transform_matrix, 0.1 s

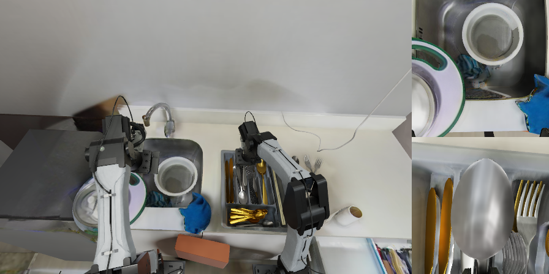R 419 -105 104, 27 3 -96, 9 -100 0, 15. L 274 277 293, 43 -1 -90, 0 -100 1, 92. Camera -69 72 877, 63 0 -78, 3 -100 3
right matrix: 0.959 0.090 0.267 0.419 0.086 -0.996 0.029 -0.105 0.269 -0.005 -0.963 0.104; gripper: 0.015
left matrix: 0.903 -0.002 0.429 0.274 0.002 -1.000 -0.011 0.277 0.429 0.011 -0.903 0.293; gripper: 0.092

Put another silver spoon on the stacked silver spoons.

right matrix: 0.962 0.082 0.261 0.419 0.080 -0.997 0.019 -0.105 0.262 0.002 -0.965 0.089; gripper: 0.000
left matrix: 0.902 -0.003 0.431 0.274 0.002 -1.000 -0.010 0.277 0.431 0.010 -0.902 0.293
